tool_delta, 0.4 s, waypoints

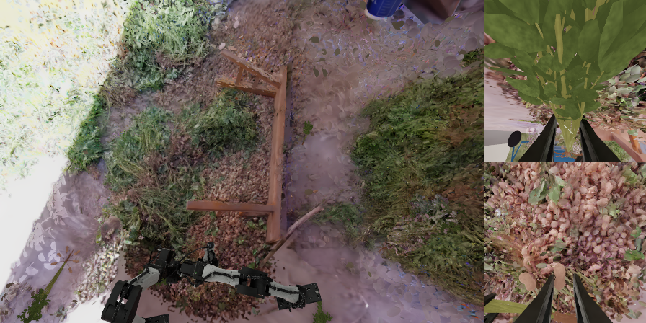R -157 1394 137, 9 92 39, 99 -5 -11, 27. L -307 1442 81, 42 91 0, -3 2 100, 31. Camera 1520, 0 89 45, 100 0 0

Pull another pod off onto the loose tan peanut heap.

R501493517502499499499 L500500500500500500469
